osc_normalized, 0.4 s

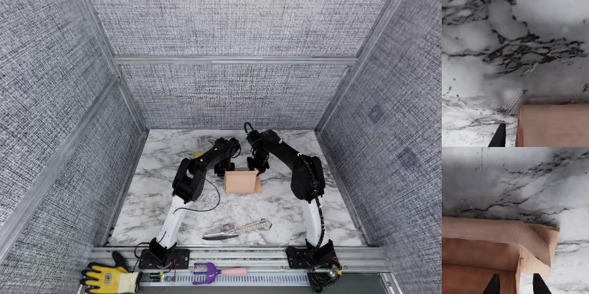R 368 -98 65, -14 12 -98, 1 -99 -13, 30. L 371 52 23, -7 0 -100, 0 -100 0, 22. Camera -124 72 881, 64 0 -77, 0 -100 0

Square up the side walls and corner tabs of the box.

[0.007, -0.080, 0.033, -0.009, 0.003, 0.046, 0.23, -0.006, -0.050, -0.012, 0.070, -0.008, 0.003, 0.14]
